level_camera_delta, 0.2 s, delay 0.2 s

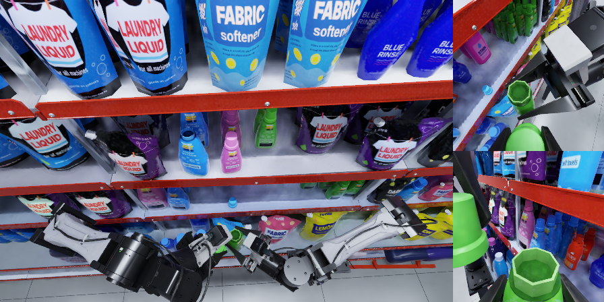R 1 697 167, -82 2 57, 56 -5 82, 50. L -36 635 128, 66 63 41, 52 1 -85, 30. Camera 969, -2 84 54, 100 3 0

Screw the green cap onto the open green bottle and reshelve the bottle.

R492521485498491502458 L500500500500500500470
